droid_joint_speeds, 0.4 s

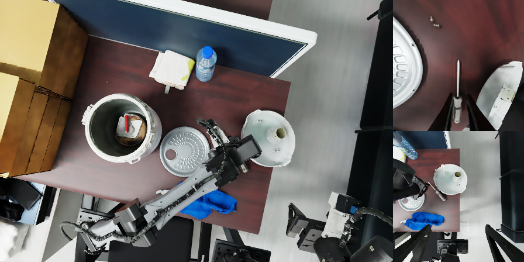R joints -14 77 98 -84 -7 -11, 274 -307 306, 46 1 -89, -1 -100 -2, 93. L joints -46 140 126 -59 -8 -91, 399 -111 60, 31 -11 -95, 68 -67 30, 24. Camera 375 6 836, 6 0 -100, 22 -97 1

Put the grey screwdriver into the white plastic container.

[0.00, 0.00, 0.00, 0.00, 0.00, 0.00, 0.00, -0.02, -0.03, -0.31, 0.44, 0.01, 0.02, 0.73]
